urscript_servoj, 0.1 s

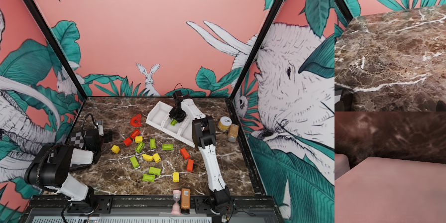R joints 17 146 131 -63 -9 48, 505 -118 27, 12 21 -97, -49 -84 -24, 41. L joints -1 92 22 45 -13 7, 386 336 81, 88 21 -42, 14 -97 -20, 91. Camera -118 -61 887, 63 -1 -77, 0 -100 1
servoj([0.3014, 2.5548, 2.2790, -1.1042, -0.1652, 0.8410]) # right
rq_move(140) # right
servoj([-0.0100, 1.6047, 0.3813, 0.7925, -0.2253, 0.1236]) # left
rq_move(0) # left

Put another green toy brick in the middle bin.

servoj([0.3179, 2.4112, 2.2743, -1.1535, -0.1511, 0.8302]) # right
rq_move(142) # right
